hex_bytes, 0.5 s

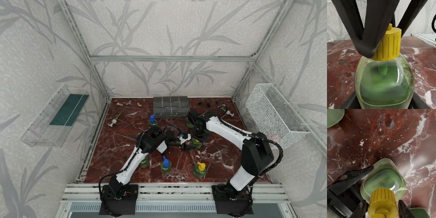R 210 775 392, 8 99 11, 79 0 -62, 39. L 199 847 395, 100 2 -7, -7 1 -100, 54. Camera 886, -1 77 64, 100 1 0

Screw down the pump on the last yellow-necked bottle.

87C81B538A0A8BF7457128017ED804826804804025
